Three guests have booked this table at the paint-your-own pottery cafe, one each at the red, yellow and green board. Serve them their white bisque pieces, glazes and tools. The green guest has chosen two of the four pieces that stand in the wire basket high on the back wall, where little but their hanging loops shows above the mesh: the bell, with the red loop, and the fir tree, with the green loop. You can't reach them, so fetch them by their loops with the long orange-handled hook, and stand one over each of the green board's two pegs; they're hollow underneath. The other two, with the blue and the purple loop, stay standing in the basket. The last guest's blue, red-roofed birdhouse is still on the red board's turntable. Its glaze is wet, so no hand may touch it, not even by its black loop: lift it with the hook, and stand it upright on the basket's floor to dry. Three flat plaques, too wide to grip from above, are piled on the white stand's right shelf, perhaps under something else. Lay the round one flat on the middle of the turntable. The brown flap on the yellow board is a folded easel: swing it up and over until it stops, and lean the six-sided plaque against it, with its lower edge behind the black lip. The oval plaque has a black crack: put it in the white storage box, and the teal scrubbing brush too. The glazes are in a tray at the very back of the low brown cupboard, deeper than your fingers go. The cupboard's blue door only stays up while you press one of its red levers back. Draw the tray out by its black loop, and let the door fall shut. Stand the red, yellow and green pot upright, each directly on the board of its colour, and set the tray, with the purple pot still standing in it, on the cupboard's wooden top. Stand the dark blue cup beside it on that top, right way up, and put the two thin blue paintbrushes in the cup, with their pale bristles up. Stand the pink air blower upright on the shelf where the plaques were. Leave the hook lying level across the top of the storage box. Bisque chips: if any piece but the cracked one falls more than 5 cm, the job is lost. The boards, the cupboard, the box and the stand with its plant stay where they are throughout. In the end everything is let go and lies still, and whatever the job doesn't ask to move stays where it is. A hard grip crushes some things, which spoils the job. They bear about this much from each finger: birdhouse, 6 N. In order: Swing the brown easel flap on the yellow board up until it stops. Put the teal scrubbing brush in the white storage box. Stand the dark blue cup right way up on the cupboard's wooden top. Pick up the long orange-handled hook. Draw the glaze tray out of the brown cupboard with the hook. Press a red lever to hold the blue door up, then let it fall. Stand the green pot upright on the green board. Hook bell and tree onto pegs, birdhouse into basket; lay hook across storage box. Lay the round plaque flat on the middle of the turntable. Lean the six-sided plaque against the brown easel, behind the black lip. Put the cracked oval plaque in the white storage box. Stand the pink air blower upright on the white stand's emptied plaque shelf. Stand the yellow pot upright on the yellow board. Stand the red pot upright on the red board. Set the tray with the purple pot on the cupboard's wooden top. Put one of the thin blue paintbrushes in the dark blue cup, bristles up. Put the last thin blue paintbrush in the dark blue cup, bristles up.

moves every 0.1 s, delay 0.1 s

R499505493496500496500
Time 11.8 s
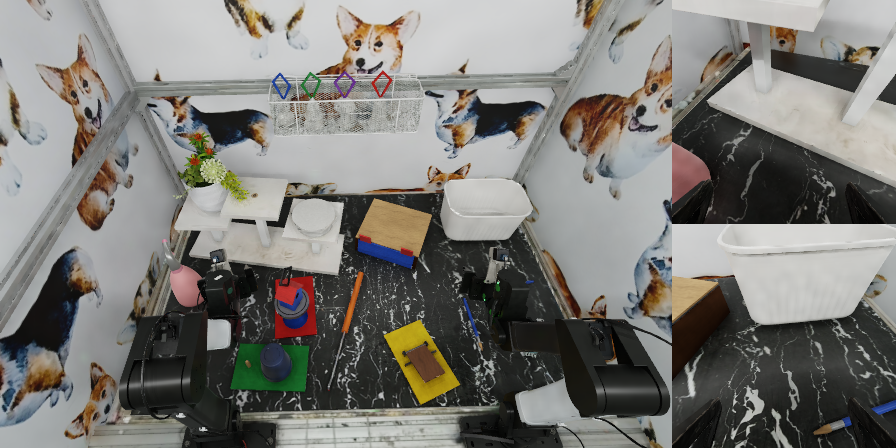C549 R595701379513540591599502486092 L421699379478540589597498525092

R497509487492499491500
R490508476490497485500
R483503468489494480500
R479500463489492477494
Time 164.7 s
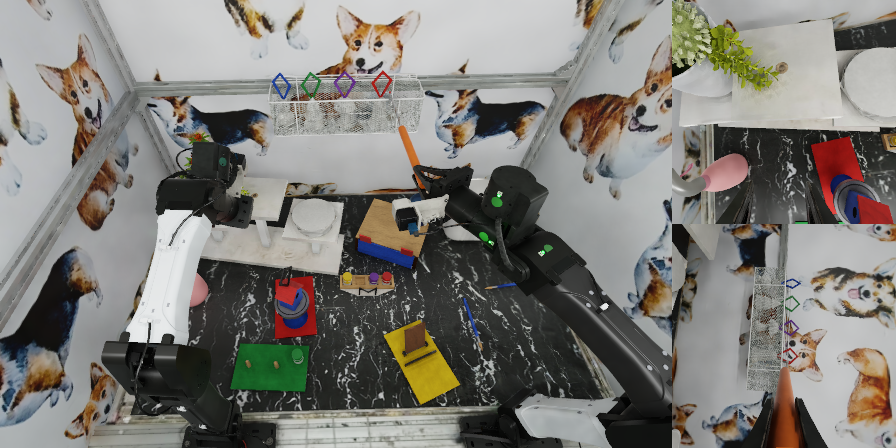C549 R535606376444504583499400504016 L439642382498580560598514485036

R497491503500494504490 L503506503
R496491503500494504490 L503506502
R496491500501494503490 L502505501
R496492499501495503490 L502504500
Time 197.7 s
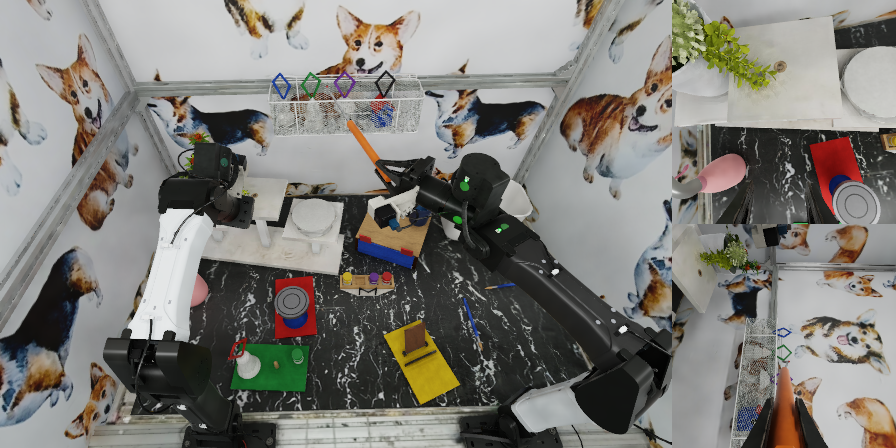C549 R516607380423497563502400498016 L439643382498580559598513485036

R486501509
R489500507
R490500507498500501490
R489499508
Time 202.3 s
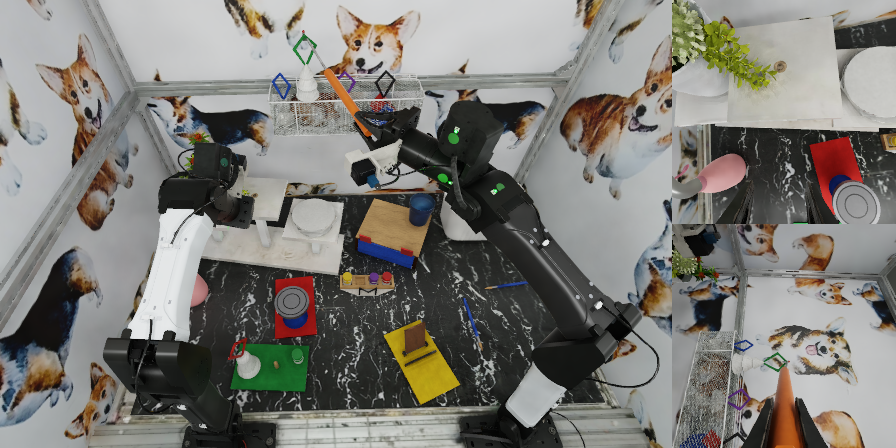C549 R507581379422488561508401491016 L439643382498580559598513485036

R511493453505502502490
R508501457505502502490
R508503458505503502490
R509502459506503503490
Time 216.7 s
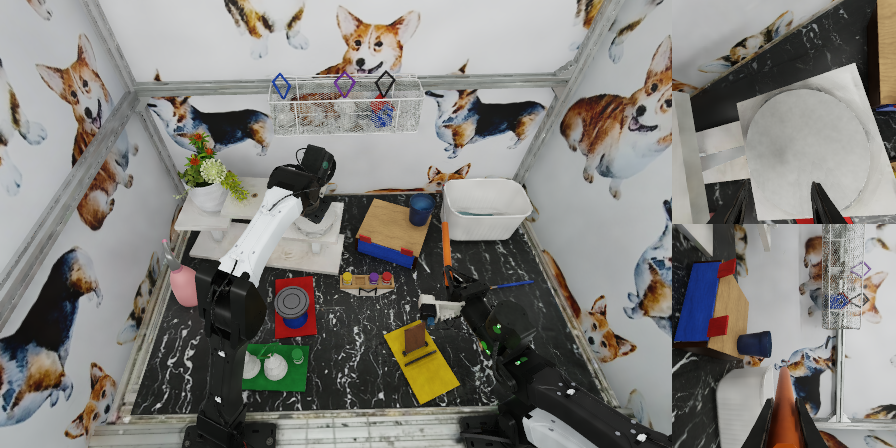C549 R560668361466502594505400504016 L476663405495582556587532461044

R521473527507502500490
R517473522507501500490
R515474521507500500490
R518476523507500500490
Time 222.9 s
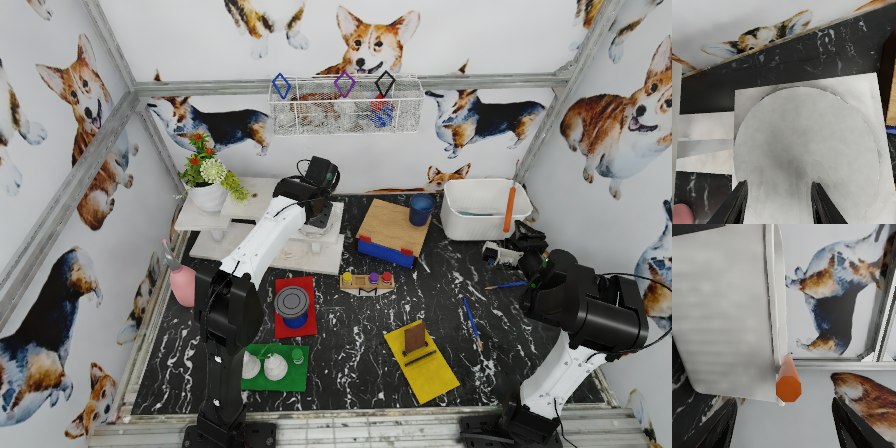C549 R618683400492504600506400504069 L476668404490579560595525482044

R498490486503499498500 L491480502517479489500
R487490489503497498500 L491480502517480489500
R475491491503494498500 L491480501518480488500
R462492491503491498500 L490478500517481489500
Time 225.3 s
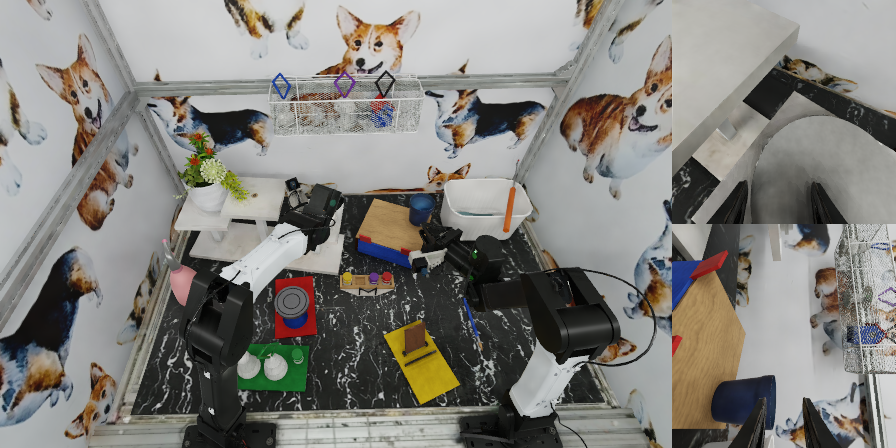C549 R552677399438501578503400504027 L470672404472559576591491541044

R455497501501487499500 L490497498504496499500
R463498499501489499500 L490498497503496500500
R463499499501490499500 L490501497502497500500
R462499501501490499500 L491504496501497501500
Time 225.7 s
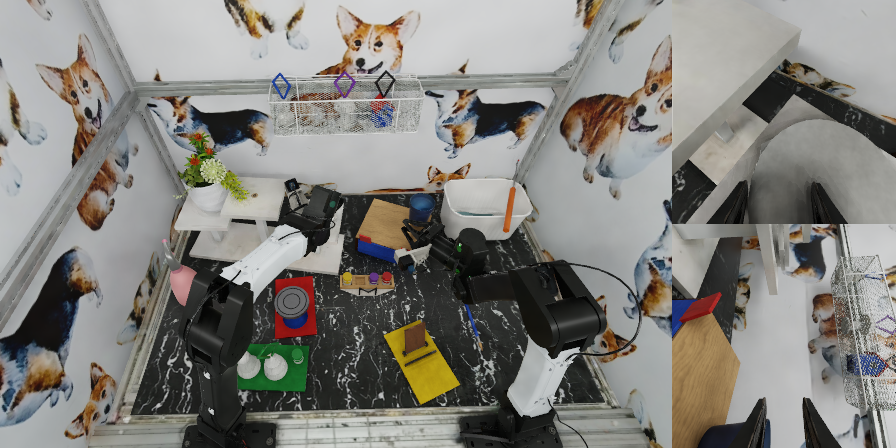C549 R541675400430500571503400503027 L470673405472558577590489541044

R456498502501488499500 L492508496
R455498503501488499500 L492509495499498501500
R456499504501488499500 L492511494498498502500
R462502505501489499500 L491512493497498502500
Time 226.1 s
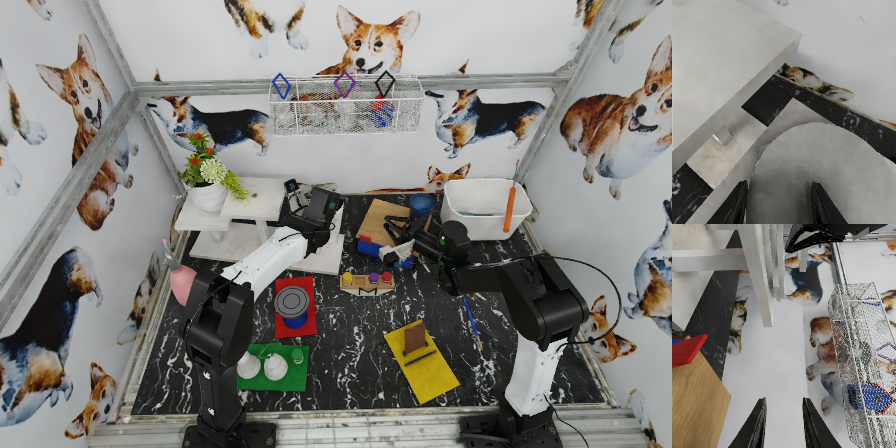C549 R526673403422498562503400502027 L470673405472555578590487542044

R467504504501491499500 L489513493496497502500
R475504503501493499500 L493512493496497502500
R480503503501494500500 L499511493495498503500
R485501503501496500500 L503511495495498503500
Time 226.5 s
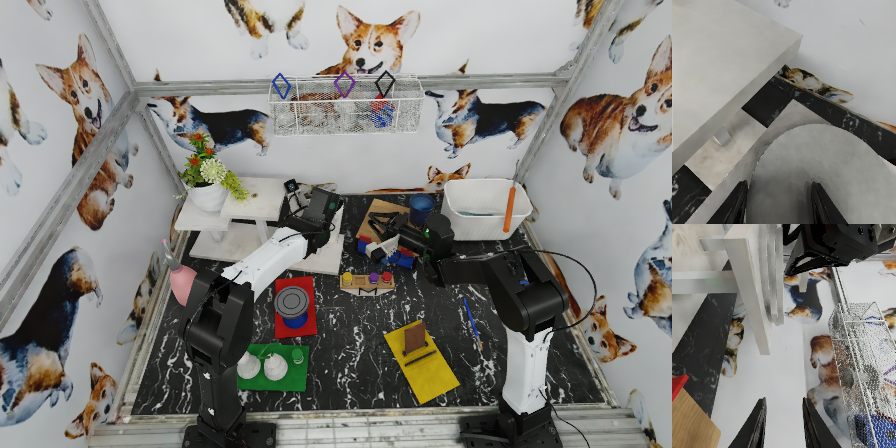C549 R518674405418498557503400501027 L470673406472555579590486542044

R489501503501497500500 L505511497495497503500
R492502500 L510511498495498503500
R494502498 L514511499495499502500
R495503497 L515511499496499502500
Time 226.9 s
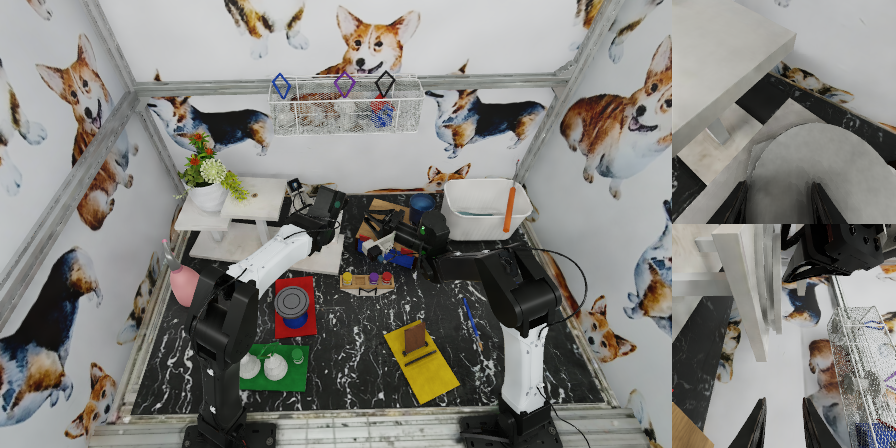C549 R516673407417497555504400500027 L472673406470555578589488544044

R495503497 L515511498496499502500
R495503497 L515511498496500502500
R495503497 L515511499496500501500
R496502497 L513510500496500501500
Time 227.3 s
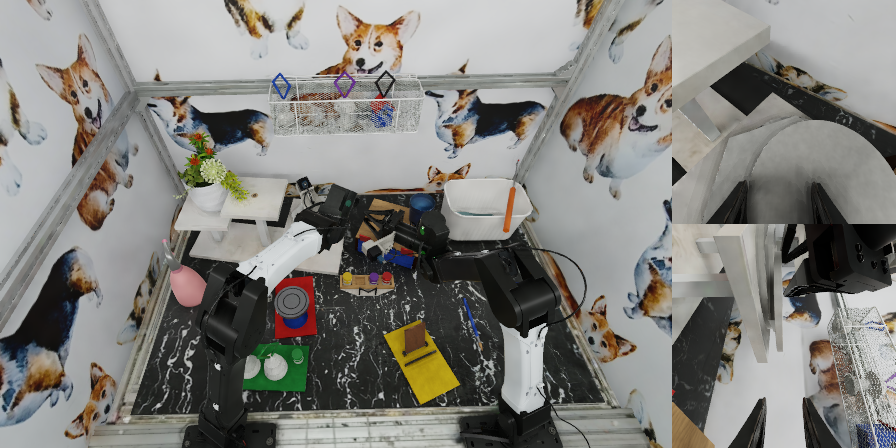C549 R515674407416497555504400500027 L478673407469555578589488544044

R498501498 L512509500497501500500
L506510498497500501500
L502510496496500501500
L499505495496500501500
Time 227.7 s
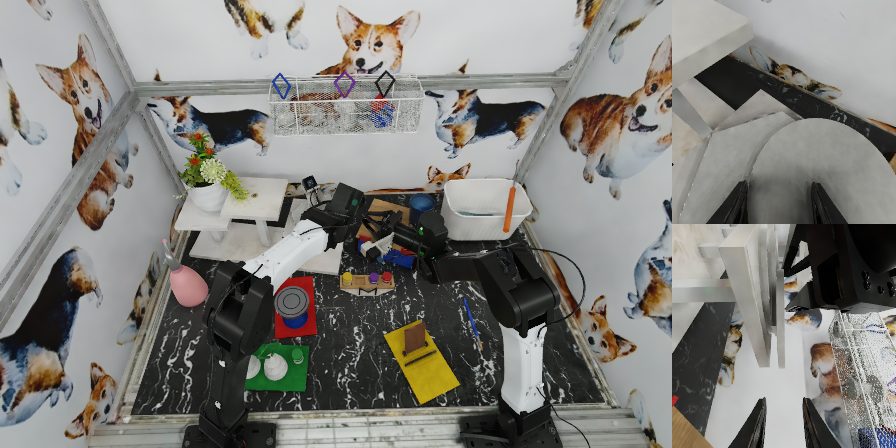C549 R514674406416497554504400500027 L480673408470555578589488543044

L497500493495500502500
L494494493495500502500
L491487493496500501500
L491483495497503502500
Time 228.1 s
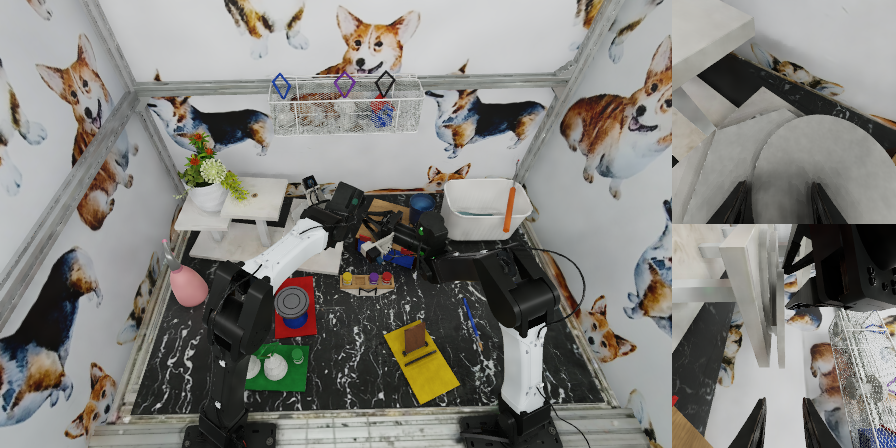C549 R514674406416497554504400500027 L480672407470558576590490543044

L492479498497505502500
L494480497496510504500
L493481497494513506500
L491481496492516508500
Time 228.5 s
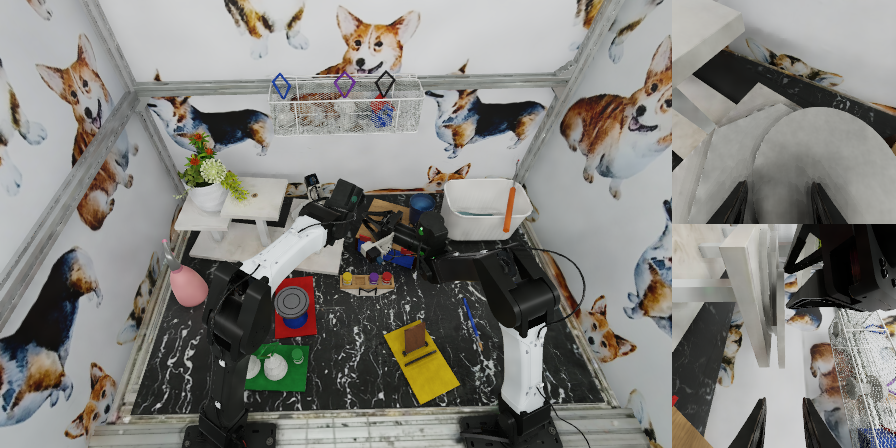C549 R514674406416497554504400500027 L481672406474562574593497536044

L491479495491519510500
L490479494490521511500
L491479493490522511500
L491481493490522511500
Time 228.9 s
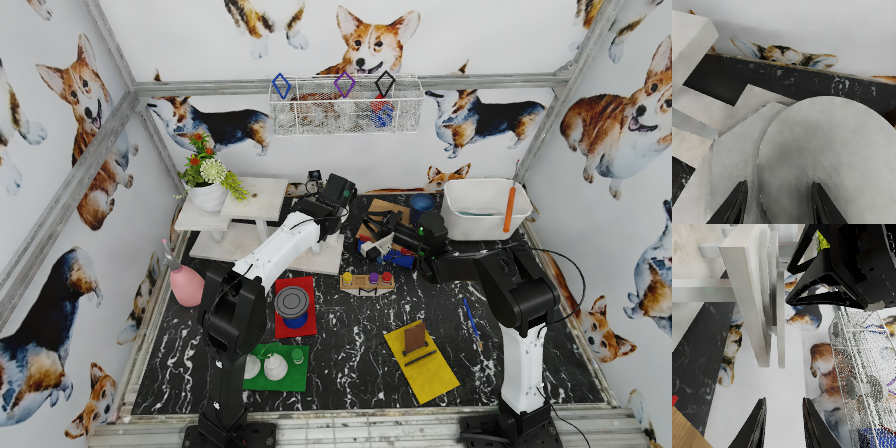C549 R514674406416497554504400500027 L480671406481568571598509517044

L492483493489522511500
L492483493489523511500
L492484493489523512500
L492486493489522512500
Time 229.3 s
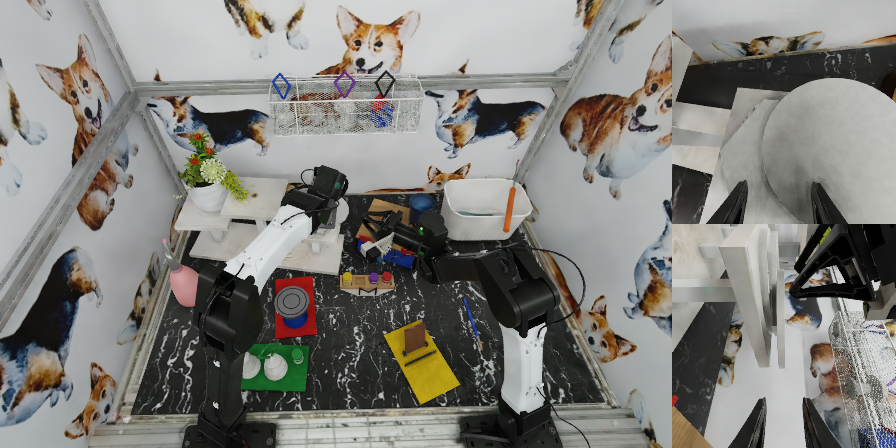C549 R514674406416497554504400500027 L479669405488574566598519497044

L492489493488522512500
L492493495488520511500
L492499497488518510500
L493502497490515509500
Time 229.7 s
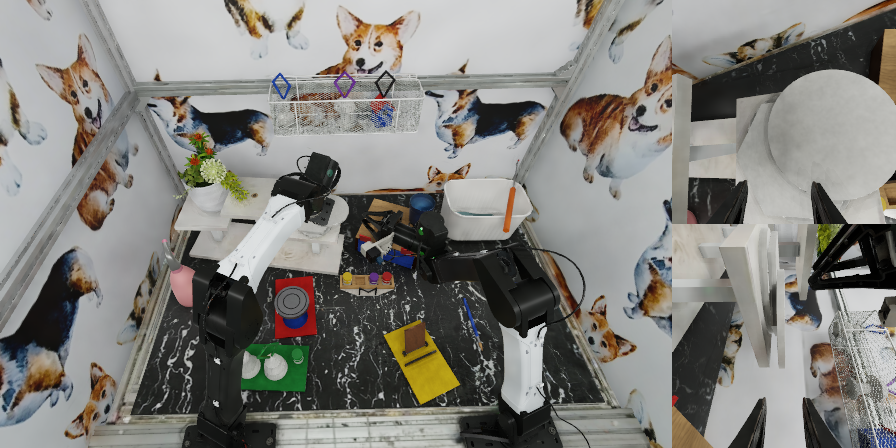C549 R514674406416497554504400500027 L478664405494579561593527475044

L494500498492512508500
L496498499496508505500
L496495502499505503500
L494497501
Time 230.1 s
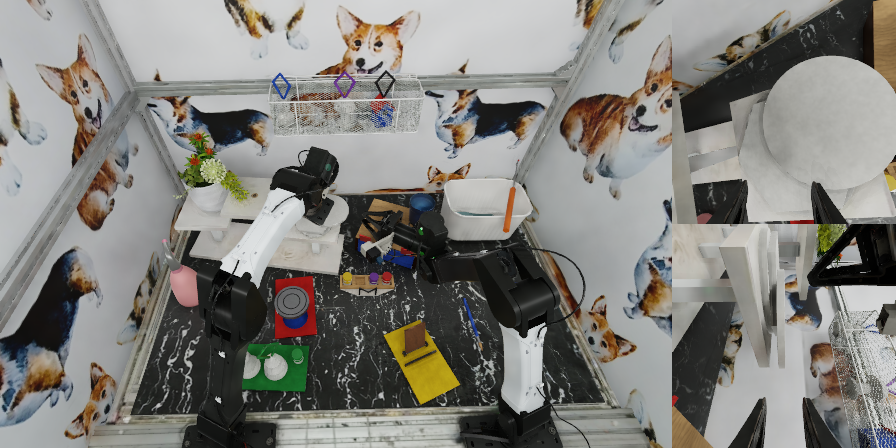C549 R514674406416497554504400500027 L478664404496583556587531461044

L494496502
L494496503
L494496503
L494496503
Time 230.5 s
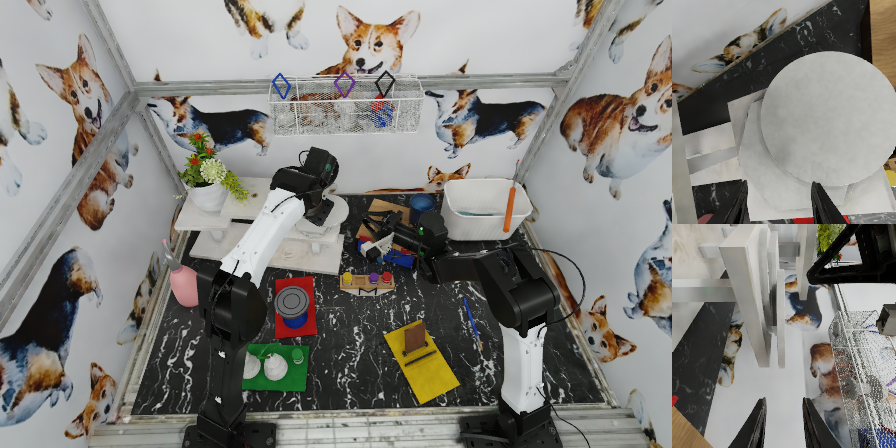C549 R514674406416497554504400500027 L478664404496583555586531460044

L494496503
L495496503
L497497502
hold
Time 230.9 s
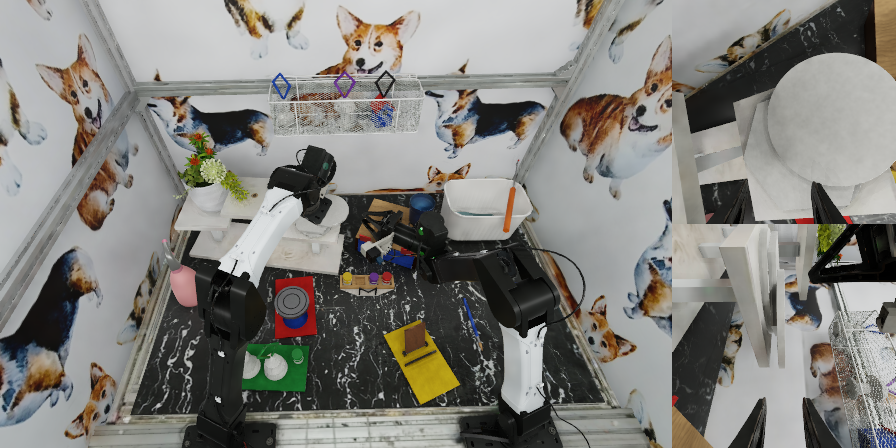C549 R514674406416497554504400500027 L477663405496583556586531461044

hold
L500502500
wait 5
R494502499499496499500
R488504498498493499500
R481503504498492499500
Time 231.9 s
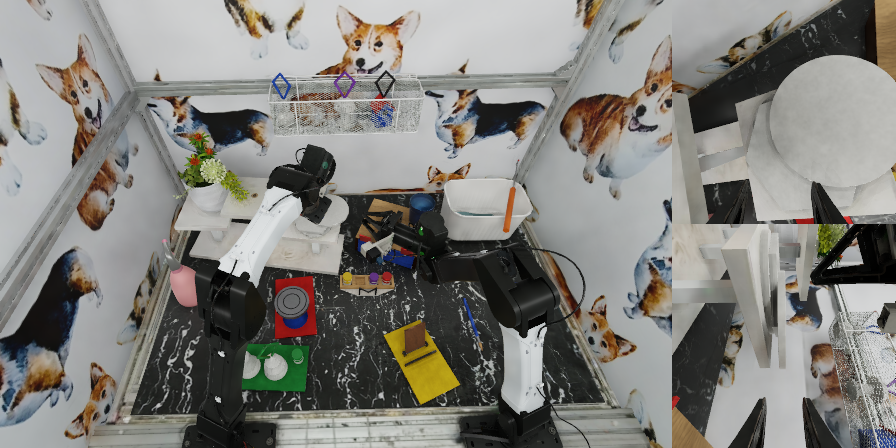C549 R514674406415497553503400501027 L477663405496583556586531461044

R476500511499493499500
R475498513500496499500
R477497513
R485499509
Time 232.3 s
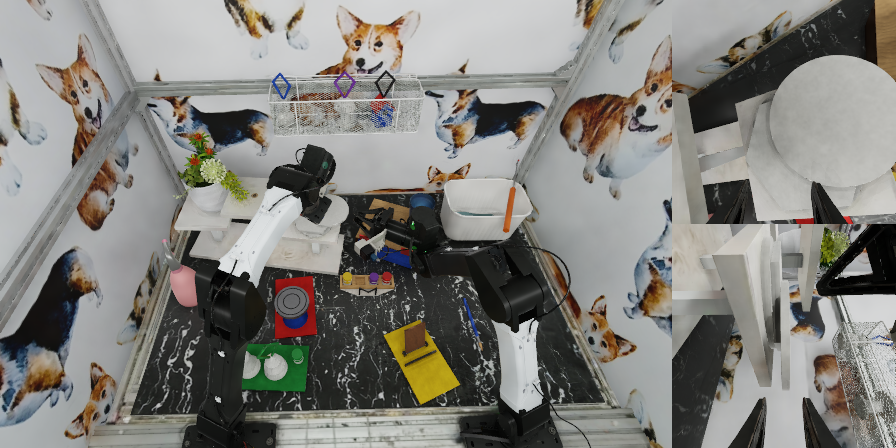C549 R508675408412498548503400501027 L477663405496583556586531461044

R487500508
R488500507500500500500
R490498507
R490497506
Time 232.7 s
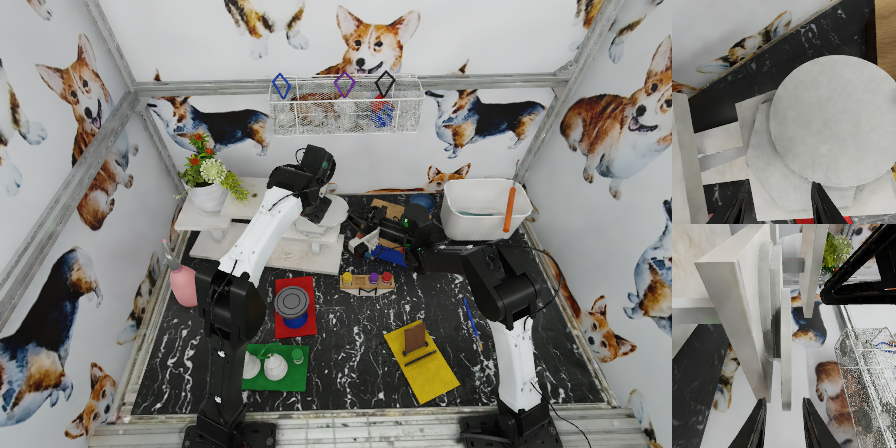C549 R504675410411498546503400501027 L477663405496583556586531461044

R491495506501500500500
R493495506
R495496506
R497498505
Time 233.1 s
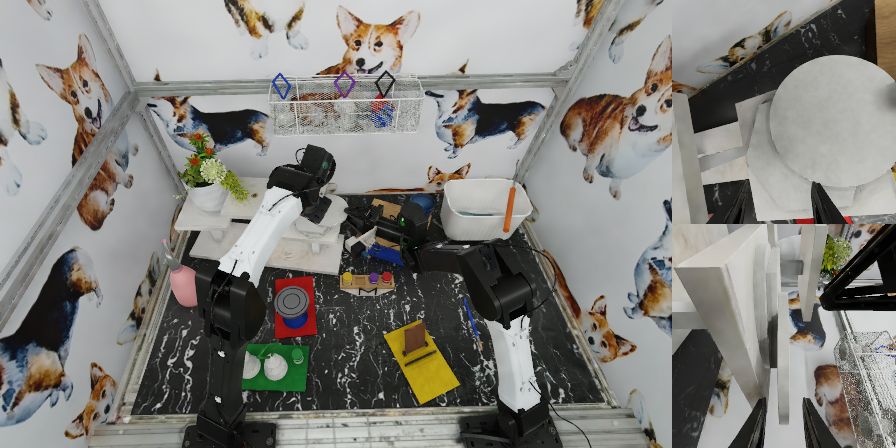C549 R502674410411497545503400500027 L477663405496583556586531461044

R497499505
R497498504
R497498504
R498498503
R498499502
